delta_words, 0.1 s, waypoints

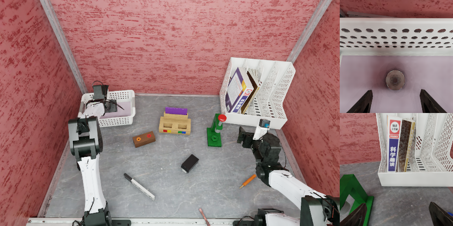R 389 716 502, 8 27 96, 100 4 -9, 93. L -333 837 737, -10 76 64, 99 0 15, 68. Camera 884, 2 77 64, 100 -2 0

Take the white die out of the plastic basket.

L left 4 down 22 away 14 tipaway 1 close 1
